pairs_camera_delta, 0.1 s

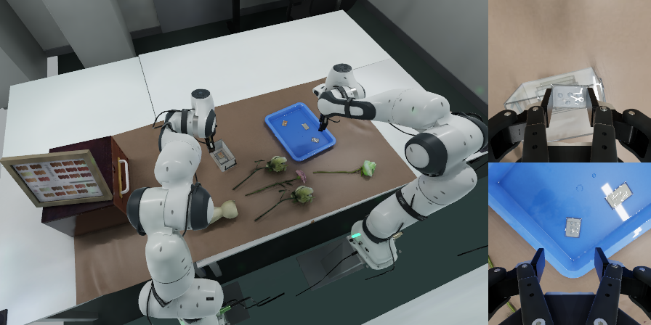R 378 -183 1290, 1 52 85, 21 -83 51, 58. L -162 -73 1253, -1 53 85, -32 -81 50, 39. Camera 1150, 0 -51 -86

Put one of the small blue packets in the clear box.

R: position x=+0 y=+0 z=+0 rotation rx=+0.0 ry=+0.0 rz=+0.1 grip=-1 | L: position x=+55 y=+10 z=-9 rotation rx=+0.6 ry=-6.6 rz=-12.1 grip=-23
